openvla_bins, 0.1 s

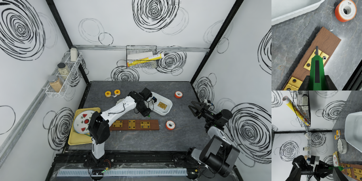R 388 98 774, -71 -55 44, -3 65 76, 49. L 81 167 814, 36 55 76, 56 52 -64, 21. Camera 900, 2 -64 -77

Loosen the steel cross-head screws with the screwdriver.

128 128 128 128 128 128 139 127 123 129 133 140 124 0
